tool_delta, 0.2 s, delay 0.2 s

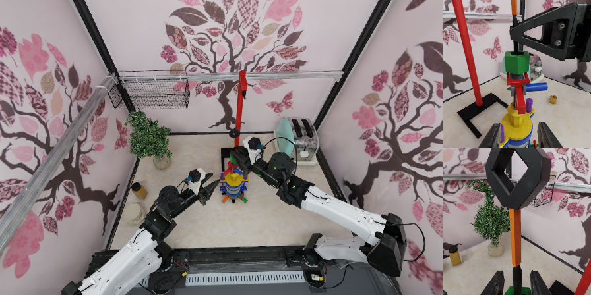R 49 523 425, -72 1 69, 69 -1 72, 25. L -38 597 347, 75 3 66, 66 1 -75, 34. Camera 894, -1 76 65, 100 1 0

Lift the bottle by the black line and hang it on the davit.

R504504495500503502501 L500500500500500500501
